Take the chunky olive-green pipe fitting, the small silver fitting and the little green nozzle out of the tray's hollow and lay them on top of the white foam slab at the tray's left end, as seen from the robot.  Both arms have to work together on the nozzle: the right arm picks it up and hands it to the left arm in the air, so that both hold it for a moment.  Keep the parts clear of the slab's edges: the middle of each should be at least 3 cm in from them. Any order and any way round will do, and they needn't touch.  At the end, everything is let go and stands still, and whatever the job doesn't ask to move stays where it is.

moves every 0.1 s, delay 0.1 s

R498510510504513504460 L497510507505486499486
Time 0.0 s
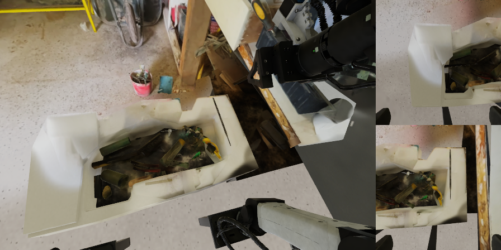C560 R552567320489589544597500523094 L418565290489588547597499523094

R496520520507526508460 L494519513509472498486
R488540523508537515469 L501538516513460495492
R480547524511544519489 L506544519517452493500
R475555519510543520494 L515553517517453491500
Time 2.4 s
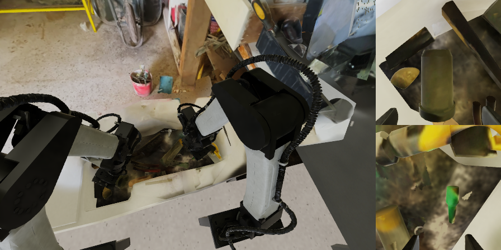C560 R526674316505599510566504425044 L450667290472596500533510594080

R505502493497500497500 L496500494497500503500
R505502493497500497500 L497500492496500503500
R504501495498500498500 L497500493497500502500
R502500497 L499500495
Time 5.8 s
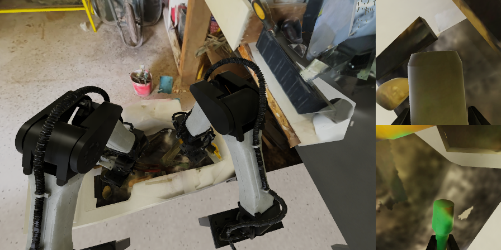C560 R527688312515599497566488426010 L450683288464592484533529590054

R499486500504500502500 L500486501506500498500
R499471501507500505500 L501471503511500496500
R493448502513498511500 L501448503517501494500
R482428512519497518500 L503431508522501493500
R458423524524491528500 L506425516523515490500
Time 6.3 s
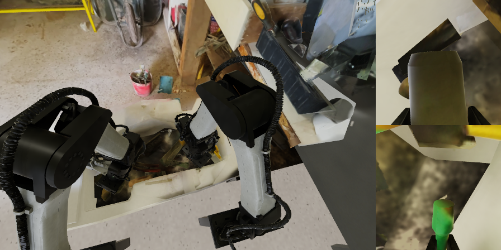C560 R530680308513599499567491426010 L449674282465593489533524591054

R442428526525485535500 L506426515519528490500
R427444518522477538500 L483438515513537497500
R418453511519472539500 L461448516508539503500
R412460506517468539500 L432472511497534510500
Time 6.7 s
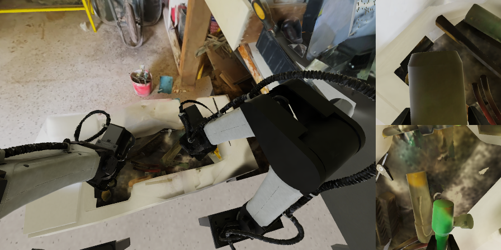C560 R517660313484597519573524436010 L447651287473595516554501584054

R409459505517466540500 L417490506489531515500
R409457503518465540500 L416502501486524515500
R411458500517465540500 L417505502487518513500
R414462496515465539500 L432503509493512511500
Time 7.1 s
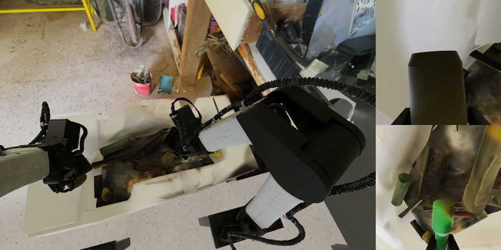C560 R495654311450585518576552461010 L422650282468594507568518571054

R415462496514465539500 L442499518500508510500
R415459499515466540500 L459498525505506509500
R416458500515467540500 L468499526507503507500
R424464501514470536500 L477502523507502506500
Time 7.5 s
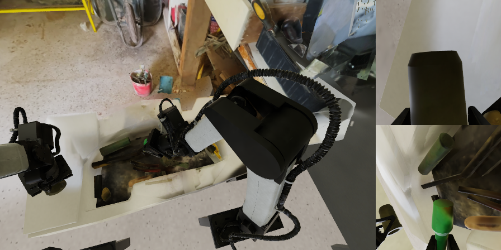C560 R474653308426568502566573483010 L409654279465594498570528566054

R431469501513473532500 L483504520506502505500
R444473504512480525500 L486503520507502505500
R454477505511484521500 L486502519507501505500
R469476504510489517500 L486501519508501505500
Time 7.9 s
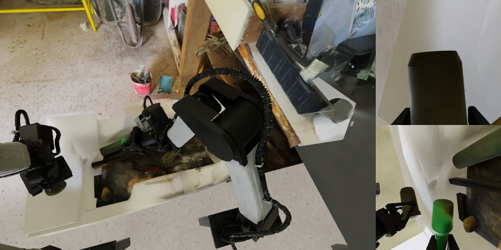C560 R457652308416552489553585497010 L407658279465594497571529564054

R479476502509492514500 L487501517507500505500
R485476500508493512500 L487501516507500505500
R486476501508493512500 L488501515506500504500
R486476501508494512500 L488501515506500504500
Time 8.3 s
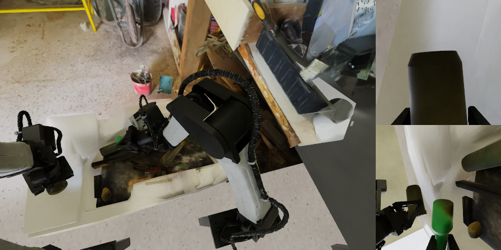C560 R454652309414550487550586499010 L407660280465593498571529564054

R486476501508494512500 L488500514506500504500
R487479502507495510500 L489500514506500504500
R490482503506496508500 L490502512505500503500
R493487503505498506500 L491502511505500503500
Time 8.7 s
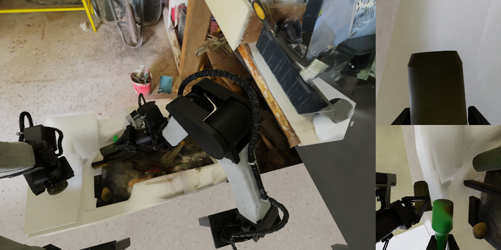C560 R452649308412545485545589504010 L407662280464593497571529564054

R497492503503499504500 L492501511505500502500
R499495502 L493500511505501502528
R500498501 L493499511505501502528
L493498512505501502517
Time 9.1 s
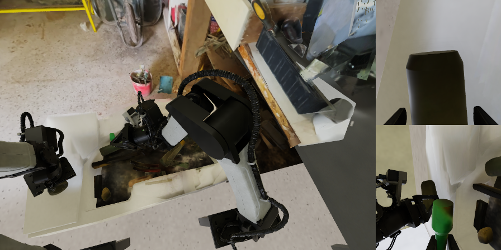C560 R451647309410541484541591508010 L406662280463593497571530564072

L492497512506501502500
L493498511505500502500
L495498508504500501500
L498498506
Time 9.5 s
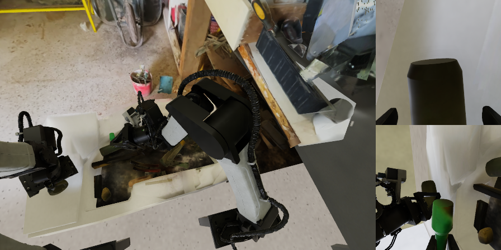C560 R451647309410541484540591508010 L405662282462592500570529565080

L499499504
L499499502
L500499502
hold
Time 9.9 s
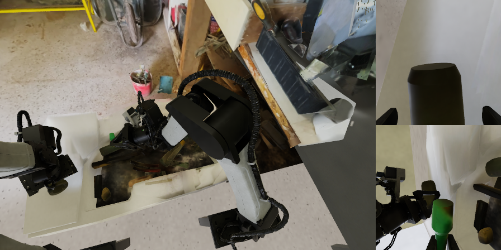C560 R451647309410541484540591508010 L404662282461592501570529565080

L501500502
L501500502
L501499502
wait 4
L503489500504501500500
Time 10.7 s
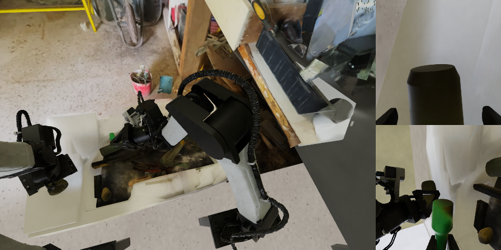C560 R451647309410541484540591508010 L404662283461592501570528565080

L506479499508502500500
L521466500513506492500
L535460499516510484500
L542462506517514476494
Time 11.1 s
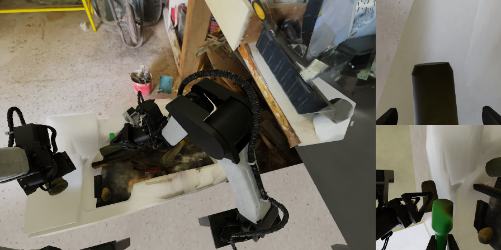C560 R451647309410541484540591508010 L407655285464592513573519566081

L546469509515517470494
L544478512511518465489
L543479518511519463489
L539475525512519462489
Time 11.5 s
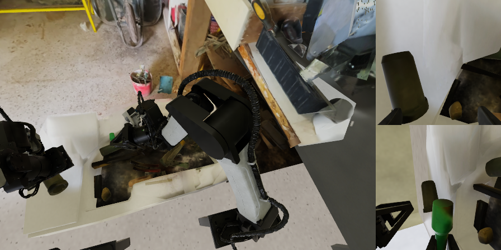C560 R451647309410541484540591508010 L416644289491594531581489557069

L539477525512520461493
L541481521509520460500
L541480519509520459500
L540477518510519459500
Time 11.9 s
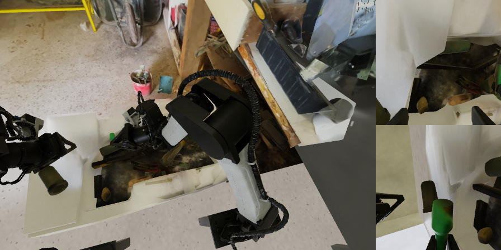C560 R451647309410541485541591508010 L423638299528587541580455541060

L539475517510518459500
L534481519508516463500
L529486522506515466500
L528500523502514474500
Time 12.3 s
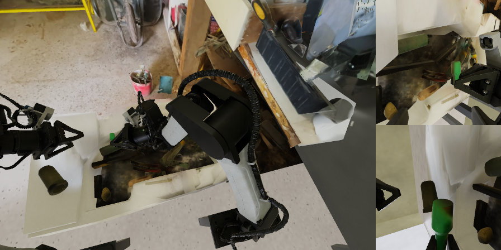C560 R451647309410542485541591508010 L429634308561569540565428524060

L531510522499513480500
L539514512497513485500
L542513504496512488500
L531505497496507490500
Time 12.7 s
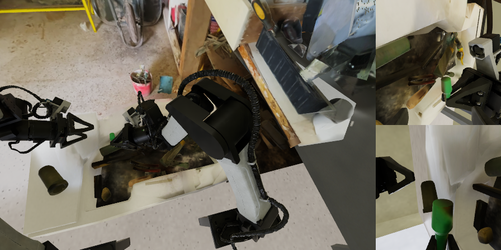C560 R451647309410542485541591508010 L436639316575559530557420516060

L519499496497503492500
L510495496498501493500
L508495496498500493500
L508495496498500493500
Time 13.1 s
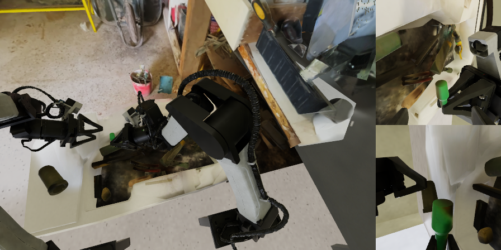C560 R451647309410542485541591508010 L441641316577558526556419515060

L508496496498500493500
L507497496498500494500
L505499497499500496500
L503499498
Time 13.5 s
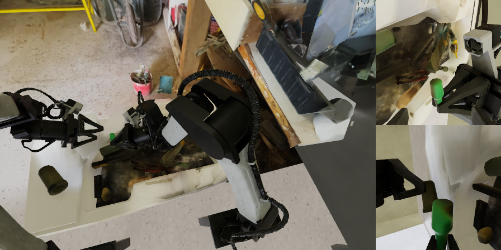C560 R451647309410542485541591508010 L442640316580555525553416516060

hold
hold
hold
hold
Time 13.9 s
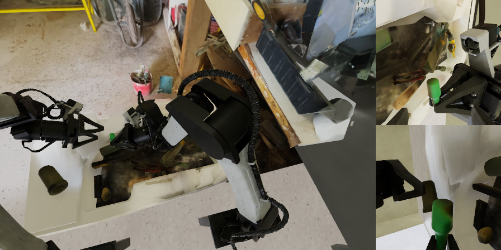C560 R451647309410542485541591508010 L442639316581553525551416516060

L506507500498502500494
L511513501497504499494
L515516502496506499489
L518516503497507499489
L517511504498506500491
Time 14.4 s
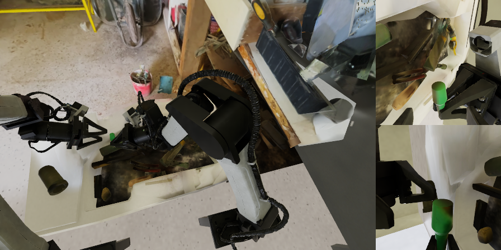C560 R451647309410542485541591508010 L445644315582553521550415517048

L514508503499505500500
L513508504499505500500
L512508505499505500500
L509506504500503501494
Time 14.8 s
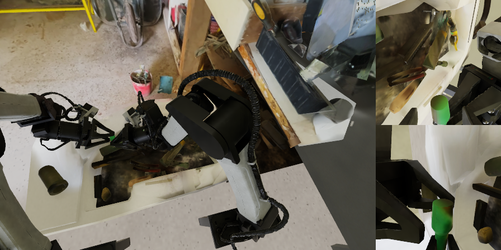C560 R451647309410542485541591508010 L450647316584552515550415516043

L505502502500502501494
L501500501500501501489
L500500501500500501489
L500500501500500501489
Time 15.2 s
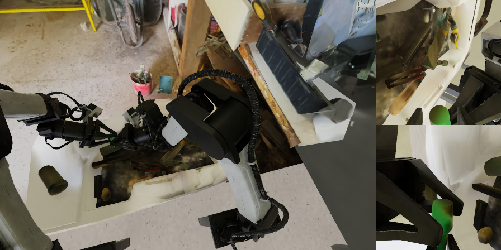C560 R451647309410542485541591508010 L452648316584552513550415515031

L500500501500500501489
L500500501500500501489
L500500501500500501489
L500500501500500501491
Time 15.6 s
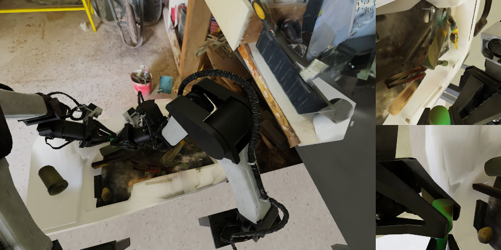C560 R451647309410542485541591508010 L452648316584552513550415515018

L500500501500500501494
L499500501501500501494
L499500501501500501504
hold
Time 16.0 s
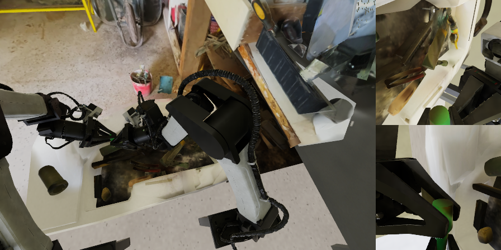C560 R451647309410542485541591508010 L452648316584552513550415516017

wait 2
R500500500500500500518
R500500500500500500518
R500500500500500500512
hold
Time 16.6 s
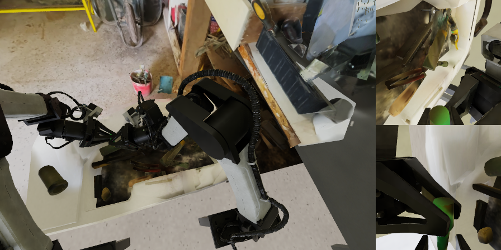C560 R451647309410542485541591508026 L452648317584552513551415515017

hold
hold
R513499500500502498500
R527497501499504496500
R553507491497504485500 L484506494495502510500
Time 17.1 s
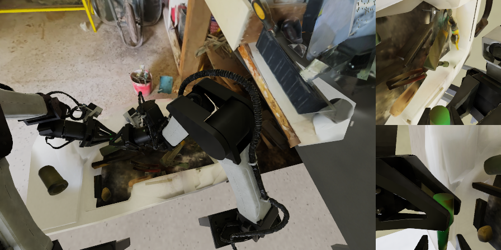C560 R453646308411542485542591507026 L452648317584553513551415514017

R572518486495504475500 L468513488491503521500
R582508481498502469500 L440515487488504534500
R585495479500499468500 L416512490488503544500
R582476482505497470500 L398503499491501549500
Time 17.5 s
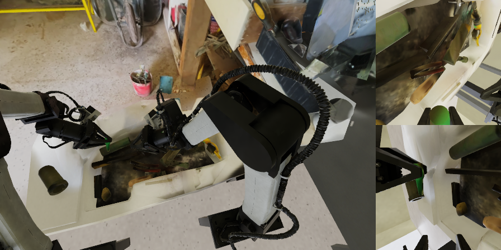C560 R473644306419558490559581502026 L444653314572569505568429517017

R580467485508495471500 L394497502493500549500
R579467485508495471500 L398493505494499547500
R578468485507495470500 L401491505494498545500
R574464490508495471500 L413491506495497538500
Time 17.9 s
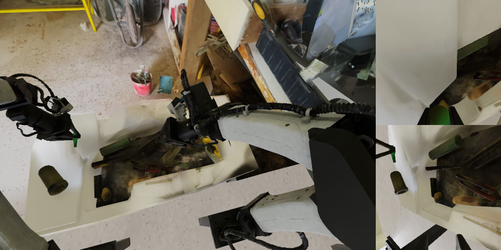C560 R495628307434575501574566512026 L415654317533594503593467519017

R571458494510494472500 L421491508497496533500
R571456496511494472500 L441501506497496523500
R571456496510495472500 L457512503496497515500
R569456497510495473500 L472528501494498508500
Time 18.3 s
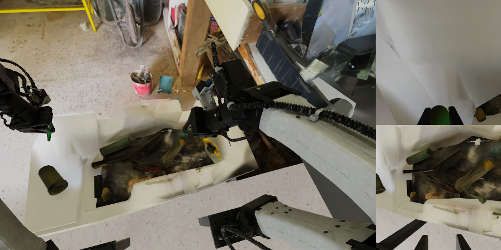C560 R515611309452586515587545522026 L395650320505600502598495521017

R568455499510495473500 L481541499493498503500
R563454502511498477500 L486540498493498502500
R559452506512501480500 L487533498495498501500
R547458507511503485500 L487524501497498502500
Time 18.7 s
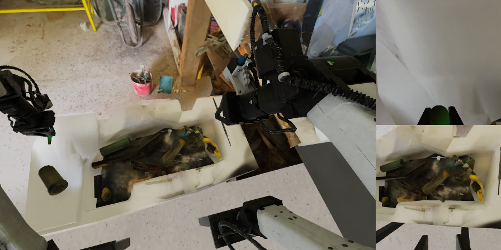C560 R535594313471590532594522526026 L393659320504600496598497521017

R536463509509505490500 L486520502498498502500
R521479505504502493500 L487520501498498502500
R512491502501501495500 L488521499497498502500
R505498500498499497500 L489518498498498502500
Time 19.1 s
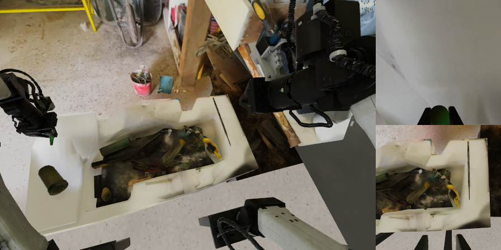C560 R545583315480588543597511522026 L392662320504600494598497521017

R504498500498499498500 L489515498498498502500
R503498501 L489512499499498503526
R503497502 L489511499499498503526
R502498503 L489511498498498502516
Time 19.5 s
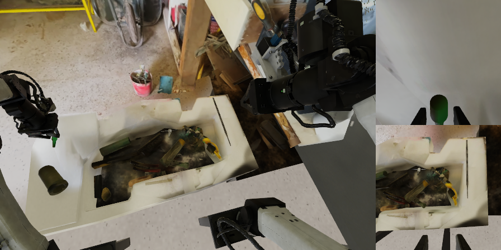C560 R545583315480588543597510523026 L392663320504600494598497521034

R501501503 L489511497498498502500
R501503502 L490510498
R501503501 L494507497
L497503500
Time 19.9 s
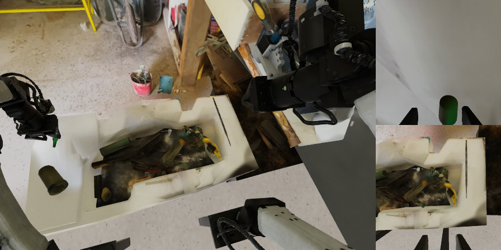C560 R546583315481589542597510523026 L390666320503600493597499523042

L499500502
L500499502
hold
hold
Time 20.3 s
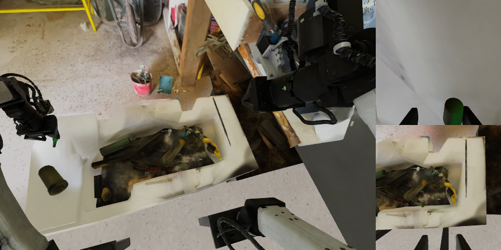C560 R546583315481589541597510523026 L389666320502600493597499523042

hold
L499486505504500502500
L497473508508499504500
L506457519515497507494
L514439529522495510494
L539443534523498509500
